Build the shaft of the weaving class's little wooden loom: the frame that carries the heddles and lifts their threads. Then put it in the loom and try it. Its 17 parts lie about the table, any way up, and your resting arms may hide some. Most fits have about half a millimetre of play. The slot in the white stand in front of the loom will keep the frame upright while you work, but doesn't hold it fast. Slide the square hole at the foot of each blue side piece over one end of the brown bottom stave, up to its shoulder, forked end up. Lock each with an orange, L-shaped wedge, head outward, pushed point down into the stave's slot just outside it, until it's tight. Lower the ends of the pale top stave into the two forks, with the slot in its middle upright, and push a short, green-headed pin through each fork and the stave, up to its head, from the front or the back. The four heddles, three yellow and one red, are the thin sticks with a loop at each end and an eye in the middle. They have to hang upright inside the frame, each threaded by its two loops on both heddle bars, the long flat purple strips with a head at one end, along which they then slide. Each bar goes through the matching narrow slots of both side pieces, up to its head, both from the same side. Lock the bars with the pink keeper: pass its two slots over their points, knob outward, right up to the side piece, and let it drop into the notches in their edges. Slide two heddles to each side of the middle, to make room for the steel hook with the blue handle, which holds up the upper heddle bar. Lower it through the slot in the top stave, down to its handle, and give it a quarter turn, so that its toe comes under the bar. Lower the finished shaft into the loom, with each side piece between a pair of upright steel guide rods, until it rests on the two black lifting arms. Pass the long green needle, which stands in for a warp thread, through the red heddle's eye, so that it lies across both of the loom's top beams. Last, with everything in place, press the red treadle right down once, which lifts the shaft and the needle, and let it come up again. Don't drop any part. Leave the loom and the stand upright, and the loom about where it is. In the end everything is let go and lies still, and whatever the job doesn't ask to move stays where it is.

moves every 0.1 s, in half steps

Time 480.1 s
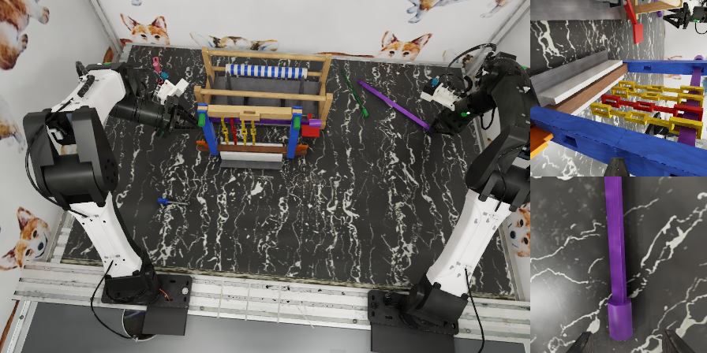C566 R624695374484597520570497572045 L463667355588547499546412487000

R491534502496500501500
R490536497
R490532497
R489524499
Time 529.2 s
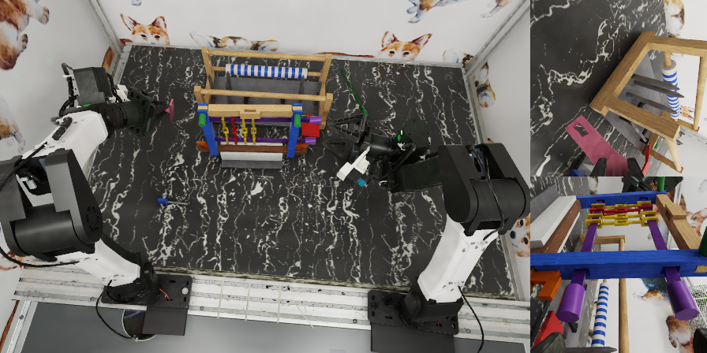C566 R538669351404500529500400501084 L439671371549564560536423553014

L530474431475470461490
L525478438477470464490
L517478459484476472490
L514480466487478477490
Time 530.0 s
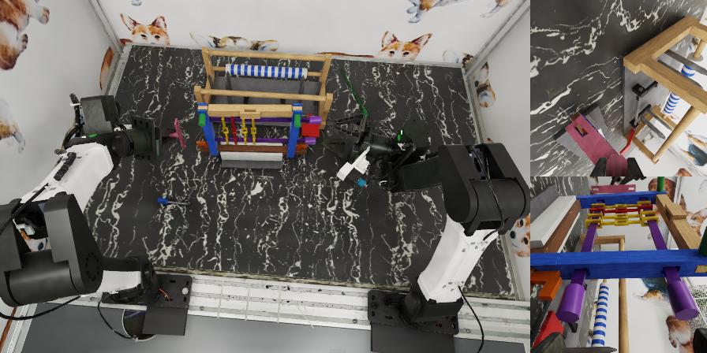C566 R538669351404500529500400501084 L445674355550566556506432573014

L508470501503492490490
L515470506505494494490
L519468508506496495490
L519466511509496495490
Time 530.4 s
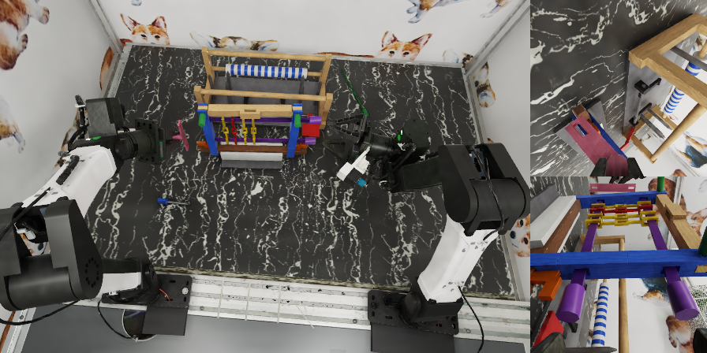C566 R538669351404500529500400501084 L447674354551566555504434575014

L514464515511496494490
L507464515512496496490
L502466516510496497490
L501466514510498497490
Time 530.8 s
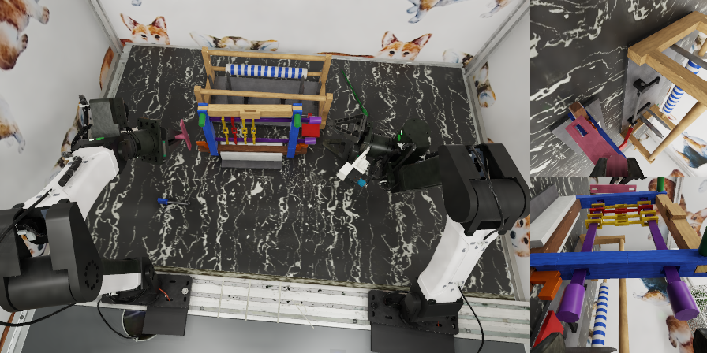C566 R538668351404500529500400501084 L448674354551566556502435576014

L500466513510498497490
L500466513510498497490
L500466513512498499490
L500466513512498499490
L500466513513500497490
L501466512512500496490
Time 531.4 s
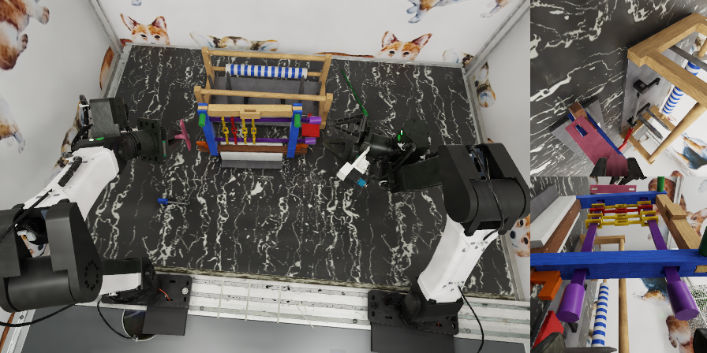C566 R538668351404500529500400501084 L448674354550566556502435576014

L501466512512500496490
L501466512510500497490
L501464512510500497490
L501464512510500497490
L501464512512500496490
L501466512510500497490
L501464512510500497490
L501464512512500496490
L501466512510500497490
L501466512510500497490
L501464512510500497490
L501464512512500496490
L501464512512500496490
L501466512510500497490
L501466512510500497490
L501464512510500497490
L501464512512500496490
L500466513510500497490
L501466512510500497490
L501464512512500496490
L501464512512500496490
L501466512510500497490
L501466512510500497490
L501464512510500497490
R500502503497502500500 L501466512510500497490
R499506506 L501464512512500496490
R496506508494504499500 L501464512510500497490
R492506509494504499500 L501466512510500497490
R487506510494502499500 L501466512510500497490
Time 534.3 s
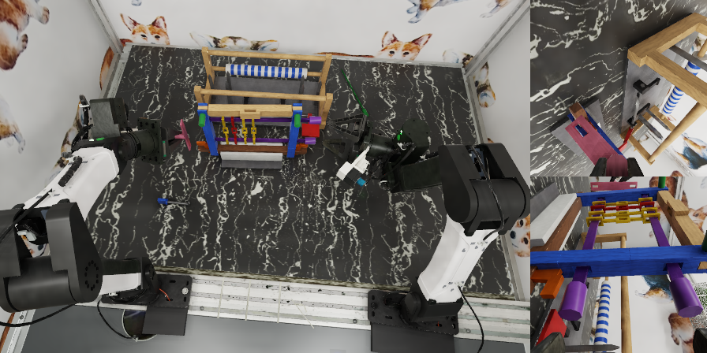C566 R538669352405501531500400503084 L448674354550566556502434576014

R482504509 L501466512510500497490
R475502510 L501464512510500497490
R471500512 L501464512512500496490
R473500514 L501468512510500497490
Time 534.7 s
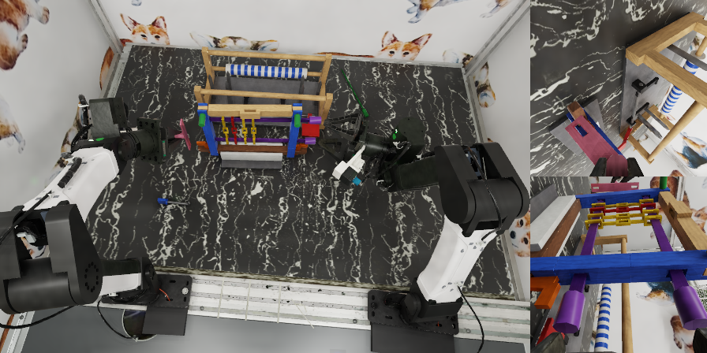C566 R535669352405501530500400503084 L448673354550566556502434575014

R475502514 L501470512510500497490
R481504512 L501472512509500495490
R480506510497498500500 L501472512509500495490
R478506507 L501472512509500495490
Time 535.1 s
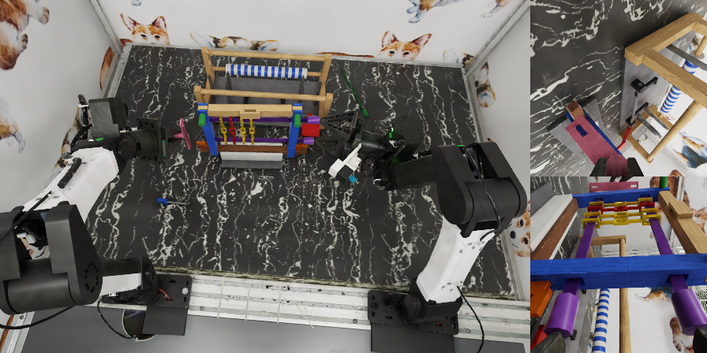C566 R533668353405501530500400503084 L448673354550566557502434575014

R476506506498496501500 L501472512509500495490
R477506503500496500500 L501472512508500497490
R477506503 L503474510508500497490
R481508505 L503474510508502497490
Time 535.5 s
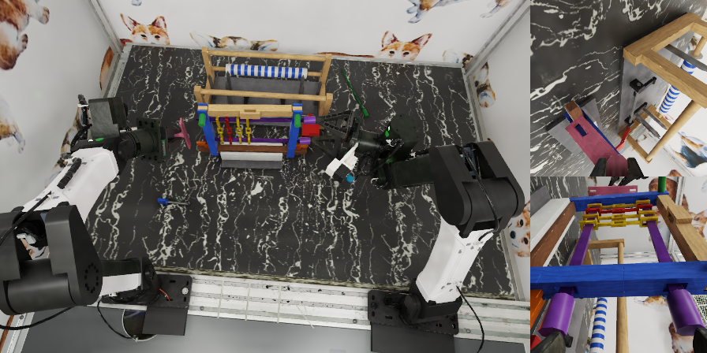C566 R531667353404501529500400502084 L448673354550565557502433575014

R486510505 L500476510508500497490
R489510506 L502476509509500498490
R491510505 L503476510509502498490
R491510505 L502476509508502497490
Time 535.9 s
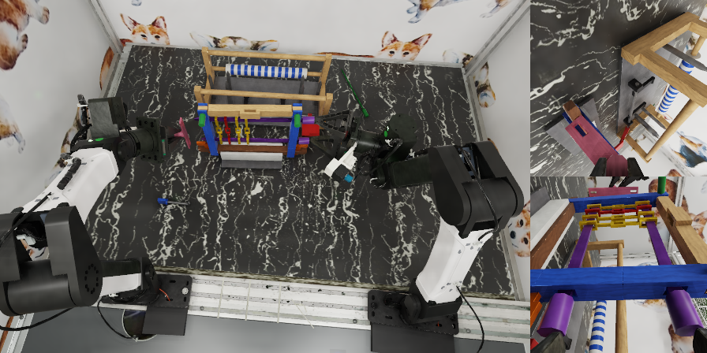C566 R530667353404501529500400502084 L448672354550565558501433574014

R491510505 L502478509506502498490
R492510506 L502480509506502498490
R492510506 L503478508506502498490
R494512505 L502478509506502498490
R492514503 L502478509506502498490
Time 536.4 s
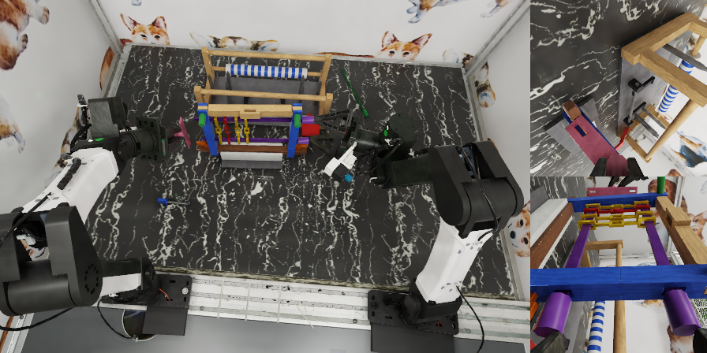C566 R530667353404500529500400501084 L448672354550565558501433574014

R492514503 L502478509506502498490
R492514503 L502478509506502498490
R494514502 L502478509506502498490
R494514502 L502480509506502498490
R495514504 L502482506
R495514504 L502490503
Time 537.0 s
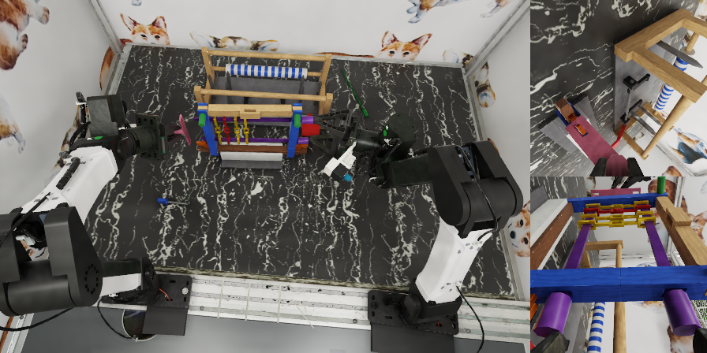C566 R530667353404500528500400501084 L448671355551563558502432573014

R497514502 L503494500
R497514502 L501494502
R497514502 L501494502
R497514502 L501494502
R497514502 L501494502
R497514502 L500494503
R496510501 L498494501
